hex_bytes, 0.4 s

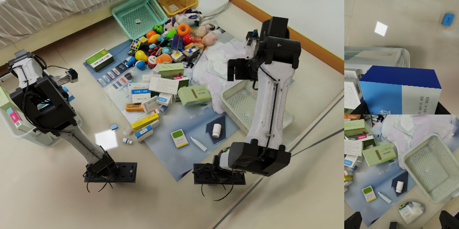R 248 527 439, 3 88 48, 100 -2 -3, 94. L -492 717 474, -6 99 15, 68 15 -72, 69. Camera 998, 0 88 47, 100 0 0

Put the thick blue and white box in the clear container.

8008008008008008000006016068B684D7FA73AB12
